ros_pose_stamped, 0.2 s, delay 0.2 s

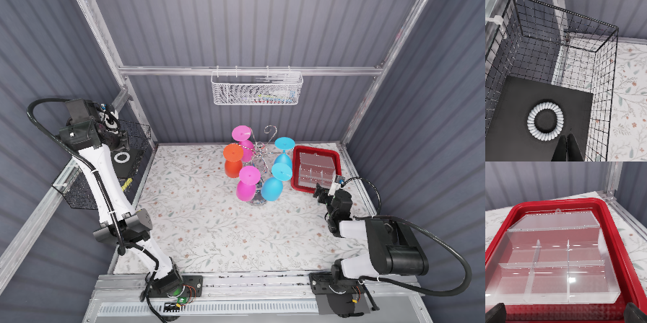R 368 -350 93, 92 -20 -33, -23 -97 -6, 92. L 381 474 386, 66 19 -72, 18 -98 -9, 0. Camera -126 54 878, 64 -1 -77, -2 -100 0
right_pose: {position: {x: 0.3685, y: -0.3500, z: 0.0925}, orientation: {x: 0.807, y: -0.114, z: 0.578, w: 0.042}}
right_gripper: {position: 0.0918}
left_pose: {position: {x: 0.3815, y: 0.4735, z: 0.3855}, orientation: {x: -0.926, y: -0.068, z: -0.363, w: 0.078}}
left_gripper: {position: 0.0000}

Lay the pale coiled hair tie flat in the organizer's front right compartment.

right_pose: {position: {x: 0.3685, y: -0.3500, z: 0.0926}, orientation: {x: 0.807, y: -0.114, z: 0.578, w: 0.042}}
left_pose: {position: {x: 0.3884, y: 0.5011, z: 0.3640}, orientation: {x: -0.936, y: -0.048, z: -0.333, w: 0.103}}
